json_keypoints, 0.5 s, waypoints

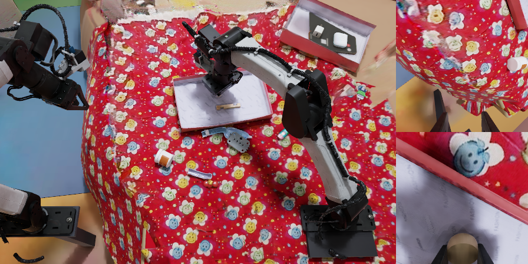R 389 -93 45, 7 5 -100, 63 -77 1, 29. L 266 280 178, 3 -40 -91, -44 -83 35, 34. Camera -152 -13 894, 43 -2 -90, -1 -100 1
{"right": {"points": [380.4, -99.5, 164.8, 373.4, -74.6, 45.2, 404.2, -112.2, 45.4]}, "left": {"points": [262.1, 328.8, 287.5, 254.0, 258.0, 187.2, 278.1, 302.9, 168.2]}}

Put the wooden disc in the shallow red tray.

{"right": {"points": [380.7, -98.9, 164.9, 365.2, -62.9, 45.4, 413.0, -120.9, 45.4]}, "left": {"points": [261.8, 328.5, 287.7, 253.5, 257.4, 187.6, 278.1, 303.1, 168.3]}}
